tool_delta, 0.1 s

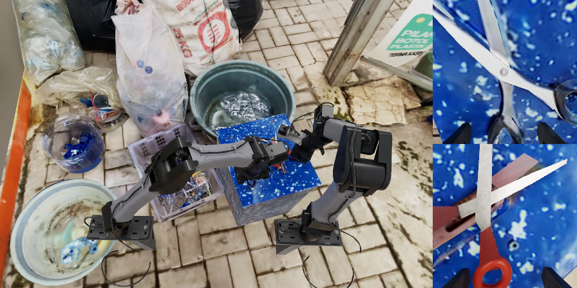R 287 893 458, -26 95 18, 50 -2 86, 69. L 110 895 358, 2 99 13, 98 -5 19, 64. Camera 908, -1 88 48, 100 2 0

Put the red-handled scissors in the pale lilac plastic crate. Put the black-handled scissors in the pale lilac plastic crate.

R500489511505500500491 L486492501505498500491
